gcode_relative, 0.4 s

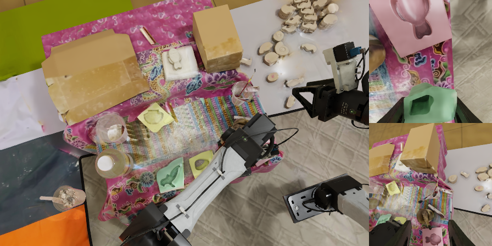R 272 -272 266, 69 31 -66, 11 -94 -33, 48. L 185 -101 56, -5 -10 -99, -99 15 3, 59. Camera 144 60 843, 24 -8 -97, -32 -95 0

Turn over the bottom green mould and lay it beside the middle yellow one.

T1 G91 G1 X-0.5 Y1.8 Z-0.4 A0.4 B0.3 C0.3 S48.3
T2 G91 G1 X2.3 Y-1.6 Z-22.1 A-0.3 B-0.2 C0.1 S54.5
